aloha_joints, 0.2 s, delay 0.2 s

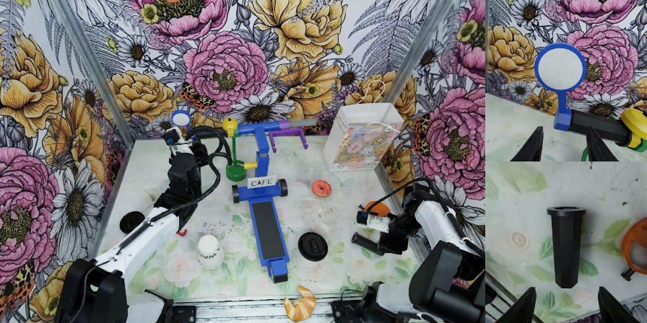R joints -29 78 52 -64 -3 -89, 191 -398 74, 2 5 -100, 87 -50 -1, 62. L joints -23 76 52 24 -29 -20, 424 215 322, 99 10 -1, 10 -93 35, 44. Camera -109 72 860, 64 -2 -77, -3 -100 0
[-0.396, 1.321, 0.903, 0.411, -0.509, -0.356, 0.47, -0.500, 1.360, 0.901, -1.122, -0.051, -1.551, 0.66]

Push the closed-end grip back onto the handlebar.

[-0.396, 1.321, 0.903, 0.411, -0.509, -0.356, 0.47, -0.497, 1.372, 0.837, -1.042, -0.053, -1.545, 0.67]
